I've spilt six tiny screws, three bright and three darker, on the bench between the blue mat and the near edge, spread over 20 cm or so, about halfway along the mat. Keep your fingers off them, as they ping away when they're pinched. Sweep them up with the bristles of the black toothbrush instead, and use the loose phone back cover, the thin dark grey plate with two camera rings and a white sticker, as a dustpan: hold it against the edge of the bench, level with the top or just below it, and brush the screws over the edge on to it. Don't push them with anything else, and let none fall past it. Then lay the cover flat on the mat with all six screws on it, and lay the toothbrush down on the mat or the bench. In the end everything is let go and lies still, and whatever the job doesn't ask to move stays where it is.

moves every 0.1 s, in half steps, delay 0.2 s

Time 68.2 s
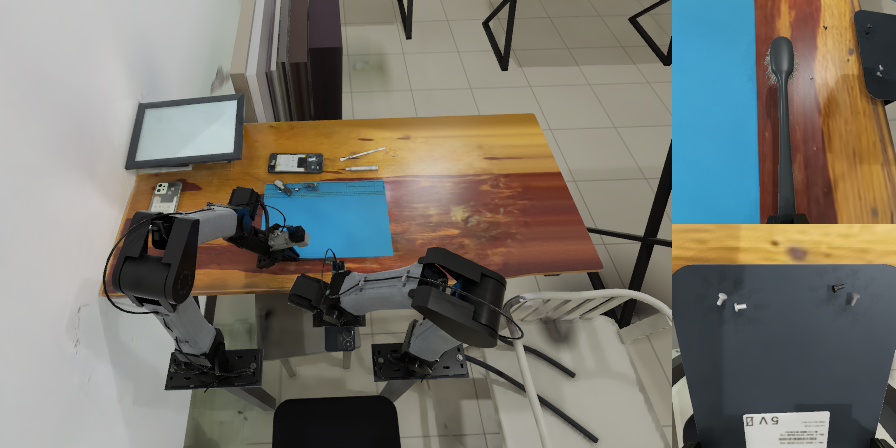C559 R502729326499597525600500502073 L475719359569572499497501400008

R510516455474496500500
R510516455474496500500
R510516452474496500500
R507514455476496501500
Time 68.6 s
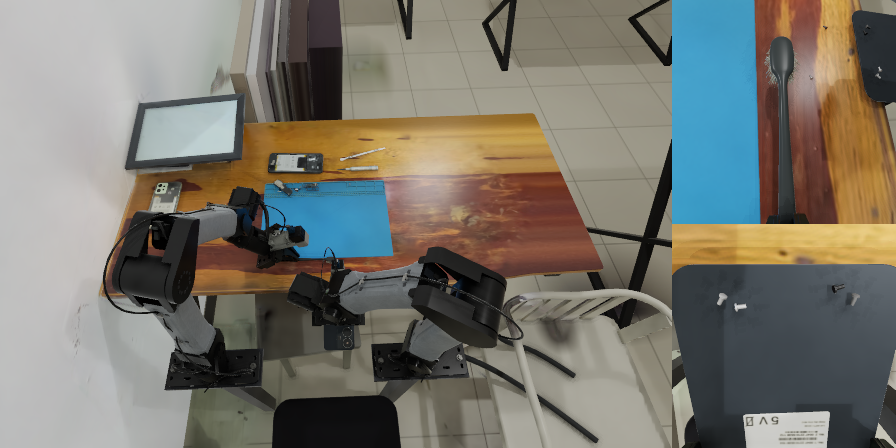C559 R502729326500597524600500502073 L475719359569572499497501400008

R505514461478498503500
R506512467482498504500
R507512472486498502500
R507510475487498500500
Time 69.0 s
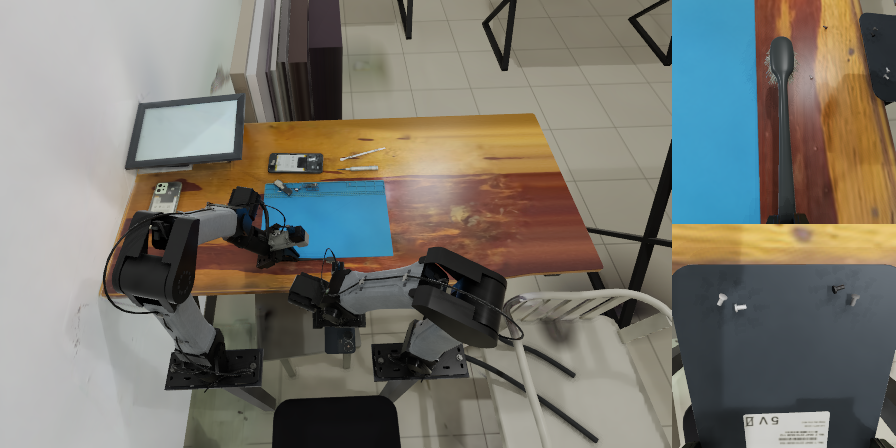C559 R502729324499598520600501503073 L475719359569572499497501400008

R506510482490498500500
R505510484491500498500
R506508487491500498500
R504508488494500498500
